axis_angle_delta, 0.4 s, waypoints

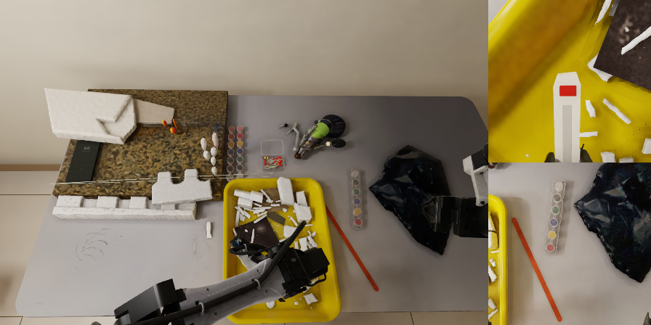R 276 -356 329, 51 0 -86, 0 -100 0, 92. L 178 2 71, 16 18 -97, 72 -69 -1, 14. Camera 75 54 855, 48 -1 -88, 3 -100 2

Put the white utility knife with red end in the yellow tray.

right position: 0.0 0.0 0.0
left position: -0.1 0.4 -4.7; rotation: 0.67 0.08 0.73 0.8; gripper: 0.0
